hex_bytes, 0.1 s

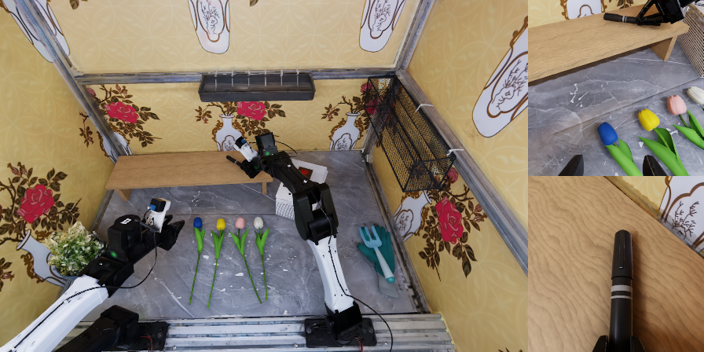R -93 757 692, -60 64 47, 62 1 78, 15. L -292 701 411, 37 45 81, 91 0 -41, 43. Camera 878, -1 76 64, 100 2 0

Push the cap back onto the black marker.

7FB8037FE800800800FFF800800800800800800854
